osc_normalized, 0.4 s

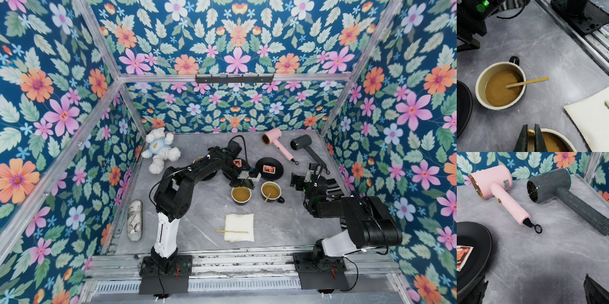R 369 -323 80, 91 -10 -41, -12 -99 -3, 96. L 280 -50 138, -33 -72 -61, -89 46 -6, 6. Camera -126 67 876, 64 -2 -77, -2 -100 0

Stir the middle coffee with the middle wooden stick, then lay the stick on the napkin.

[0.000, 0.000, 0.000, 0.000, 0.000, 0.000, -1.00, -0.203, 0.122, -0.018, 0.019, 0.025, -0.034, 1.00]
